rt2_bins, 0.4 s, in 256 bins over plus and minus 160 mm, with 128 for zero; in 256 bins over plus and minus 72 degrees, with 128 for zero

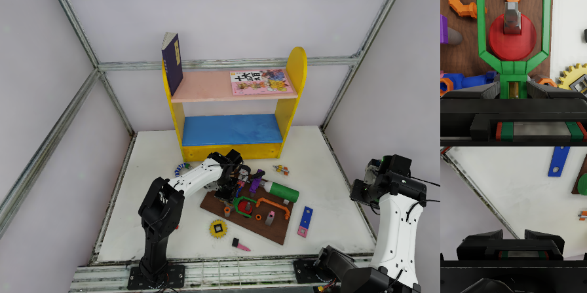R 189 -425 220, 36 -23 -91, 48 87 -3, 32. L 260 15 90, -12 -25 -96, -89 45 -1, 27. Camera -118 62 877, 65 -1 -76, -3 -100 -2

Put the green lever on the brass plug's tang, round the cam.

0 128 128 128 128 128 128 167 129 128 119 128 128 128 213
